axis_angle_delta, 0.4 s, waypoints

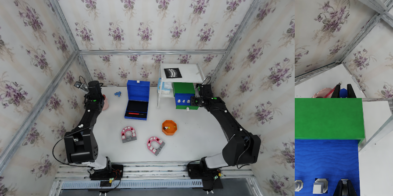R 404 -286 210, 65 -4 -76, -6 -100 1, 7. L 455 449 291, 73 64 -25, 66 -56 50, 9. Camera -119 65 882, 63 -2 -77, -1 -100 1

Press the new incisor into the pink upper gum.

right position: -0.3 0.0 2.8; rotation: -0.47 -0.77 -0.44 0.6; gripper: 0.1
left rotation: 0.85 0.33 -0.41 0.3; gripper: 0.4
